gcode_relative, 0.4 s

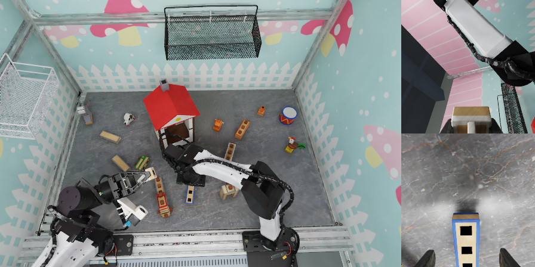R 215 -16 67, 4 0 -100, -13 -99 -1, 62. L 138 100 358, 29 -93 24, 43 -10 -90, 30. Camera -105 -27 986, 51 -3 -86, -3 -100 2

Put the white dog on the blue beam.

T1 G91 G1 X24.2 Y-31.5 Z7.5 A-1.3 B-0.9 C-1.5 S63.2
T2 G91 G1 X0.0 Y0.0 Z0.0 A0.0 B0.0 C0.0 S0.2
